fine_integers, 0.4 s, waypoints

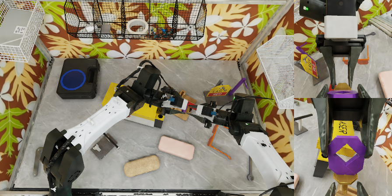R 340 -181 197, 38 88 -30, 89 -26 37, 30. L 331 -144 243, -16 -93 -34, -89 28 -35, 38. Camera 66 -2 834, 46 -1 -89, 1 -100 1
34019,-18149,19699,-15824,-15696,-15207,3002,33107,-14441,24286,10242,-18403,11555,3755

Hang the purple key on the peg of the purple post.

34683,-17387,18666,-16243,-15522,-15069,3026,33110,-14443,24295,10241,-18409,11546,0
